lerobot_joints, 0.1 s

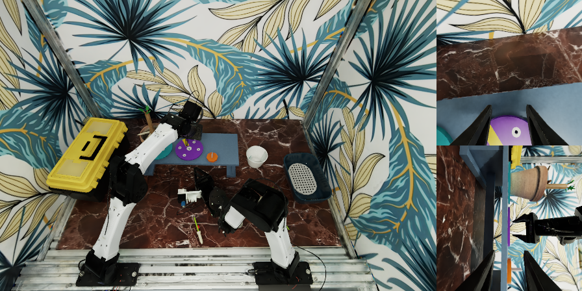R joints 50 117 34 84 22 -91, 343 11 124, 88 48 1, 0 0 100, 44. L joints -30 138 137 -54 -13 -18, 540 38 152, 59 -9 -80, -15 -99 0, 50. Camera -115 -56 882, 62 -2 -78, -1 -100 2
{"right_j1.pos": 49.8, "right_j2.pos": 116.6, "right_j3.pos": 34.2, "right_j4.pos": 83.9, "right_j5.pos": 21.8, "right_j6.pos": -91.4, "right_grip.pos": 49, "left_j1.pos": -30.2, "left_j2.pos": 137.8, "left_j3.pos": 136.9, "left_j4.pos": -53.8, "left_j5.pos": -12.9, "left_j6.pos": -17.8, "left_grip.pos": 55}

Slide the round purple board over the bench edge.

{"right_j1.pos": 49.8, "right_j2.pos": 116.6, "right_j3.pos": 34.2, "right_j4.pos": 83.9, "right_j5.pos": 21.8, "right_j6.pos": -91.4, "right_grip.pos": 49, "left_j1.pos": -29.9, "left_j2.pos": 136.2, "left_j3.pos": 131.8, "left_j4.pos": -49.8, "left_j5.pos": -12.8, "left_j6.pos": -17.6, "left_grip.pos": 55}
